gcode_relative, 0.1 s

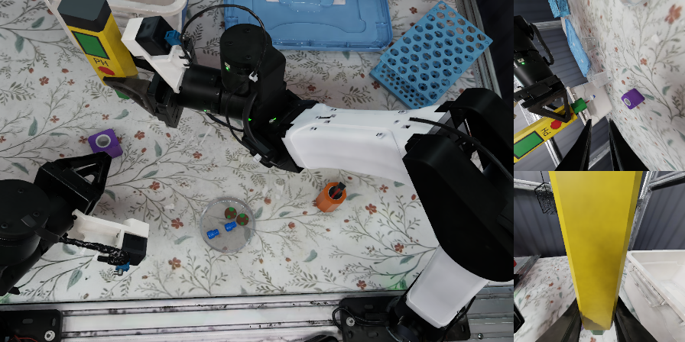R 321 114 196, 29 95 -10, 96 -28 6, 35. L 204 139 149, 77 -40 -50, -31 44 -84, 21. Camera -1 3 694, 34 -12 -93, -4 -99 11

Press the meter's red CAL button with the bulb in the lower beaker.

T1 G91 G1 X-8.8 Y8.9 Z-4.0 A0.6 B0.7 C0.3 S0.0
T2 G91 G1 X7.1 Y7.8 Z-4.0 A2.1 B-0.7 C1.0 S20.1
